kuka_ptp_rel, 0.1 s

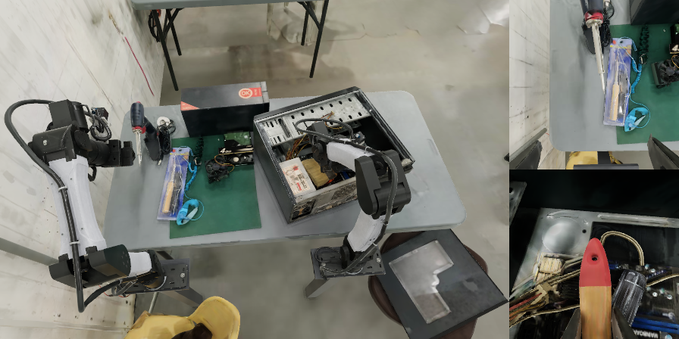R joints 12 100 58 -34 43 73, 356 -353 69, 32 -62 -71, -91 -40 -6, 24. L joints 13 77 98 -85 7 12, 268 355 307, 46 -1 -89, -1 -100 0, 92. Camera -187 -2 979, 50 -3 -87, -7 -100 -1

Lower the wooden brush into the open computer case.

R: PTP_REL {A1 0.00, A2 0.08, A3 0.19, A4 -0.25, A5 -0.01, A6 0.01}
R: GRIP(0.0)
